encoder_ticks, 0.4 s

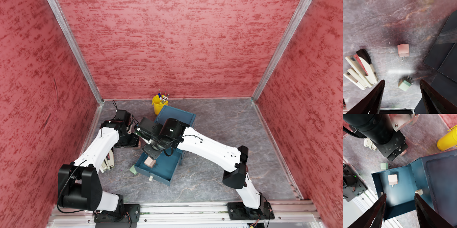R joints 68 123 136 -79 11 12, 212 133 239, 33 29 -90, 78 -61 9, 54. L joints -7 81 63 -56 0 -7, 293 269 127, 26 -3 -97, 0 -100 3, 67. Camera -141 57 880, 65 -1 -76, -2 -100 0
2819,3445,3599,1147,2169,2188,54,1972,2975,2764,1411,2046,1963,67

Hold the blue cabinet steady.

2748,3327,3506,1189,2177,2171,54,1946,3133,2862,1422,2025,1889,68
